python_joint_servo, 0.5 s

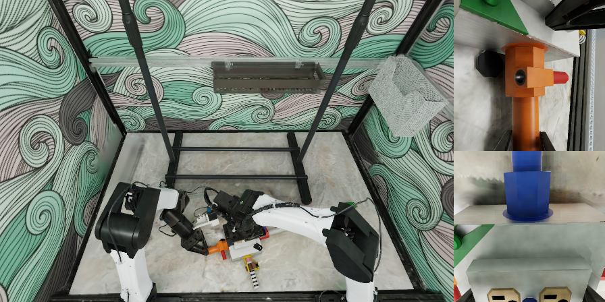R joints 58 116 85 -62 0 42, 202 9 60, 0 -2 -100, 25 -97 2, 76. L joints -12 112 51 -57 47 62, 173 139 26, -47 -64 -60, -67 -18 72, 21. Camera -52 74 844, 63 -1 -78, -1 -100 1
right.servo_j([1.017, 2.023, 1.489, -1.083, 0.007, 0.742])
right.gripper.move(0.076)
left.servo_j([-0.209, 1.957, 0.893, -1.000, 0.815, 1.075])
left.gripper.move(0.021)

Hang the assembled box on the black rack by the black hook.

right.servo_j([1.017, 2.023, 1.488, -1.080, 0.008, 0.739])
right.gripper.move(0.035)
left.servo_j([-0.207, 1.963, 0.902, -1.015, 0.814, 1.082])
left.gripper.move(0.032)
